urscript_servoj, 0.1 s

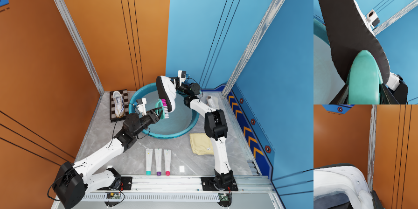R joints 18 135 110 63 -52 27, 529 2 344, 24 90 36, 96 -27 5, 20. L joints -38 64 45 24 8 -55, 303 41 325, 70 -72 3, -44 -40 80, 43. Camera -124 57 882, 64 1 -77, 1 -100 0
servoj([0.3079, 2.3531, 1.9122, 1.0911, -0.9112, 0.4685]) # right
rq_move(201) # right
servoj([-0.6613, 1.1097, 0.7840, 0.4122, 0.1428, -0.9545]) # left
rq_move(139) # left

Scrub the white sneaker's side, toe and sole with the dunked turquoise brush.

servoj([0.3152, 2.3558, 1.9081, 1.0867, -0.9010, 0.4689]) # right
rq_move(255) # right
servoj([-0.5580, 1.2133, 0.8735, 0.4310, 0.3200, -0.9783]) # left
rq_move(255) # left
